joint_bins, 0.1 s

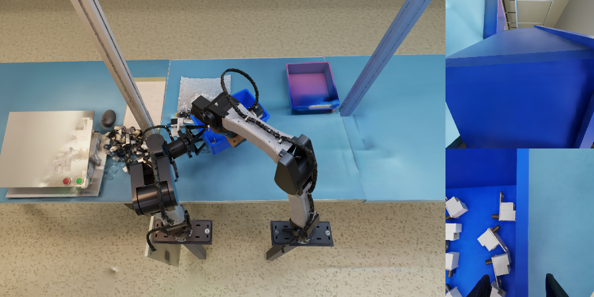R joints 49 112 108 -88 30 109, 299 7 188, 36 -36 -86, -83 -54 -12, 51. L joints 16 87 18 68 74 -90, 305 130 173, 53 -85 -1, 2 0 100, 74. Camera -169 42 958, 47 3 -88, 2 -100 -2

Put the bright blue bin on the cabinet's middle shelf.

128 122 132 127 128 128 141 128 129 129 129 130 128 91
